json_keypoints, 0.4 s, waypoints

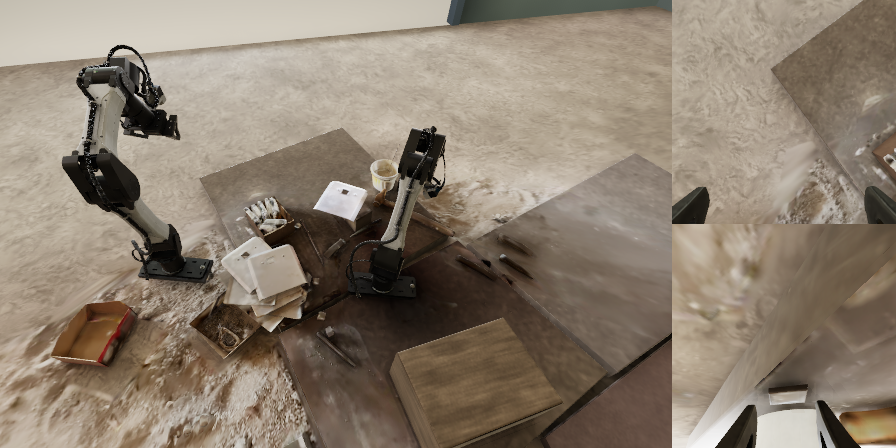R 440 -391 19, 15 39 -91, -92 39 2, 38. L 268 370 310, 45 2 -89, 3 -100 0, 94. Camera -529 -233 887, 65 6 -75, 10 -99 0
{"right": {"points": [422.2, -438.6, 128.0, 466.5, -402.6, 18.6, 413.4, -380.4, 19.5]}, "left": {"points": [214.8, 367.7, 417.0, 269.9, 312.6, 309.5, 266.8, 426.5, 309.8]}}

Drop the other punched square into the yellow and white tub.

{"right": {"points": [420.2, -438.8, 117.9, 446.1, -396.3, 8.2, 427.6, -388.6, 8.7]}, "left": {"points": [214.7, 367.7, 417.1, 269.9, 312.5, 309.6, 266.7, 426.5, 309.9]}}
